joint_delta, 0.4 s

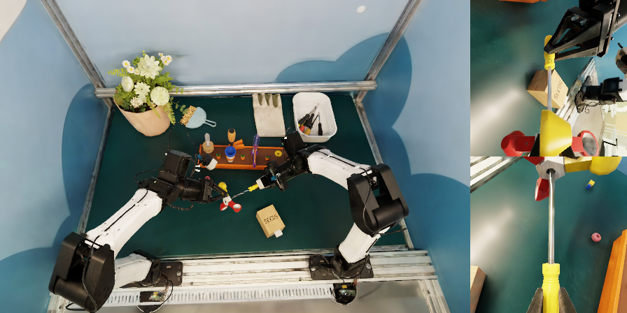R joints 22 102 61 -35 -56 -96, 263 -52 107, -19 81 -56, 86 41 31, 15. L joints -23 74 42 -21 50 -25, 216 69 156, 4 -85 -53, -32 -51 80, 12. Camera -88 44 935, 49 -2 -87, -3 -100 1

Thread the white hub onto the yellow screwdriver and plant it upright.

R500505507495495496485 L500501504500501501488
